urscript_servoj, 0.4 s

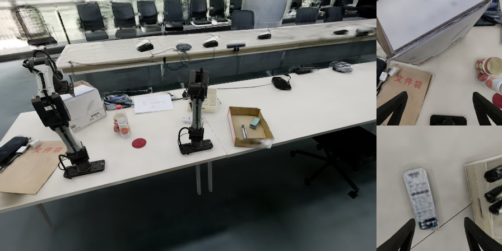R joints -24 89 61 -55 -13 -77, 280 -391 91, 20 16 -97, 80 -59 7, 72. L joints 14 78 99 -84 5 11, 276 361 310, 45 2 -89, 3 -100 -1, 94. Camera -793 -48 849, 75 -20 -63, -26 -96 0
servoj([-0.4118, 1.5500, 1.0643, -0.9603, -0.2299, -1.3390]) # right
rq_move(59) # right
servoj([0.2383, 1.3582, 1.7236, -1.4722, 0.0898, 0.1903]) # left
rq_move(0) # left

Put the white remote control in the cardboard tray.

servoj([-0.3228, 1.5631, 1.0870, -1.0778, -0.1653, -1.4309]) # right
rq_move(55) # right
